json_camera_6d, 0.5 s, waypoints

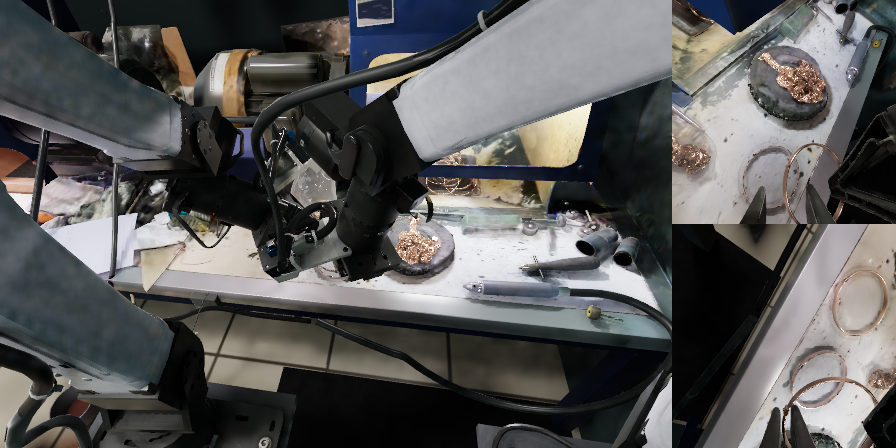R 10 59 474, -20 56 81, -37 -80 46, 5. L -25 12 498, 83 32 46, 33 38 -86, 24. Camera 430, -9 -71 -70
{"right": {"position": [0.010, 0.059, 0.474], "rotation": [-0.905, 0.210, -0.370, -0.375, -0.805, 0.460], "gripper": 0.005}, "left": {"position": [-0.025, 0.012, 0.498], "rotation": [0.454, -0.867, -0.205, 0.333, 0.379, -0.863], "gripper": 0.024}}

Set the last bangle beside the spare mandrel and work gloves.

{"right": {"position": [0.010, 0.059, 0.474], "rotation": [-0.905, 0.209, -0.371, -0.374, -0.806, 0.459], "gripper": 0.002}, "left": {"position": [-0.016, 0.014, 0.504], "rotation": [0.459, -0.866, -0.199, 0.345, 0.380, -0.858], "gripper": 0.024}}
